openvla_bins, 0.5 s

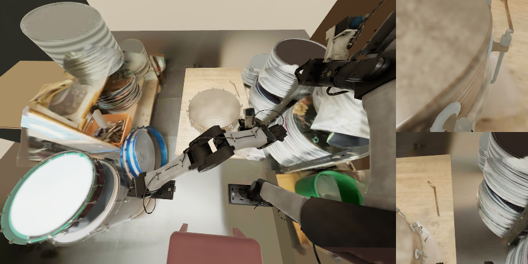R 350 -201 383, 6 -51 86, 100 6 -3, 30. L 234 -62 631, -20 -60 77, 96 -26 5, 7. Camera 600, -3 -45 -89

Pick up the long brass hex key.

128 127 128 128 127 128 83 131 135 139 135 116 132 0
